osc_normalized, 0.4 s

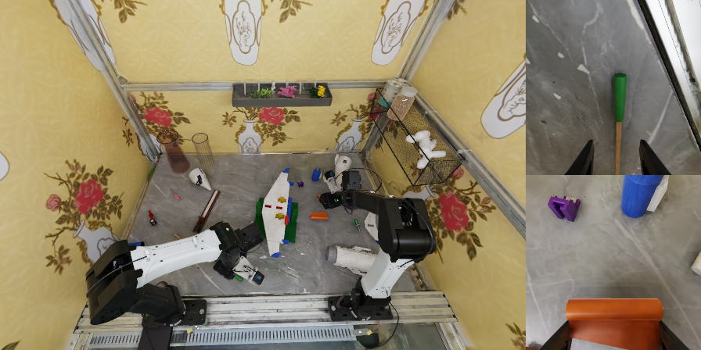R 419 -285 47, 55 19 -81, 34 -94 0, 70. L 121 118 82, 3 5 -100, -85 53 1, 39. Camera -109 17 849, 64 -1 -77, -2 -100 0

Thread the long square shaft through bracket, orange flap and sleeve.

[0.002, -0.005, -0.001, 0.000, 0.000, 0.000, -0.42, -0.002, -0.001, -0.004, 0.006, -0.011, -0.004, 0.15]
